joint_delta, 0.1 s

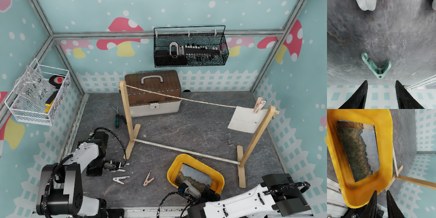R joints 101 87 52 -83 40 52, 81 -142 127, 70 -23 -68, 56 -42 72, 18. L joints 1 84 41 -50 -23 84, 198 373 40, -7 38 -92, -99 -11 2, 49. Camera -112 34 930, 61 -1 -79, -1 -100 0

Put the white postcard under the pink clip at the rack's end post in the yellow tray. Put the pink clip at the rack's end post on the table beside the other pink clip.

R293303609421338308516 L462404536464583538501
